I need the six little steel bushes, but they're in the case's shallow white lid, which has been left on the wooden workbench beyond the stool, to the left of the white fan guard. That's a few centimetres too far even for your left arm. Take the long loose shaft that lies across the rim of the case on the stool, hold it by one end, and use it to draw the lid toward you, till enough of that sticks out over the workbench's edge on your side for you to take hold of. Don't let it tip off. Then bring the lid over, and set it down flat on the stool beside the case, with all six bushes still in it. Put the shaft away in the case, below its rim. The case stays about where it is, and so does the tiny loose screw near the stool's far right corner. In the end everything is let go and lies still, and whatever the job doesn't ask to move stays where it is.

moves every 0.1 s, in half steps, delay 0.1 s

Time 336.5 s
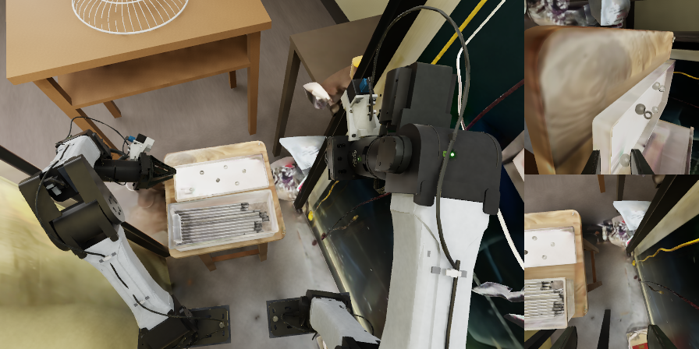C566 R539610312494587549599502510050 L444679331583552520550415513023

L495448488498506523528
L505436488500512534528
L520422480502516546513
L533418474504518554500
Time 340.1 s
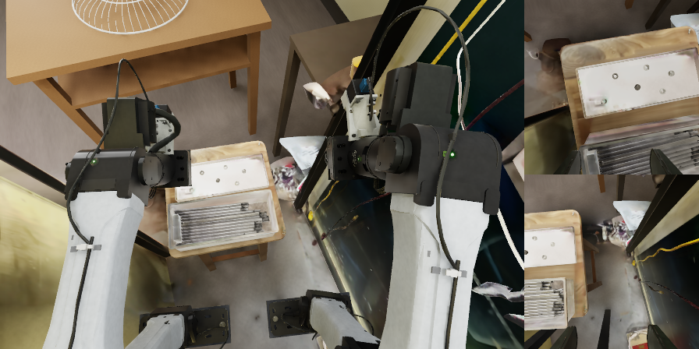C566 R539610312494587549599502510050 L459633314506589545600494500050

hold
hold
hold
hold
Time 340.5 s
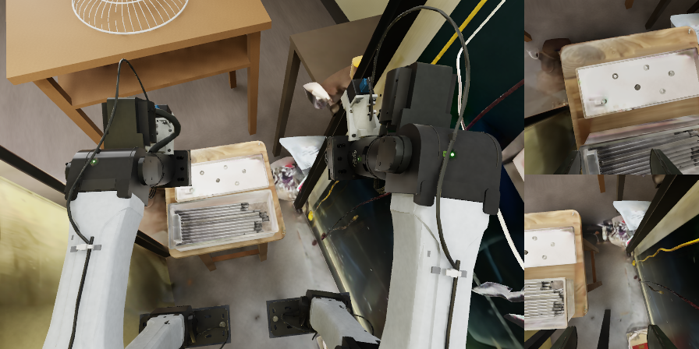C566 R539610312494587549599502510050 L459633314506589545600494500050

done
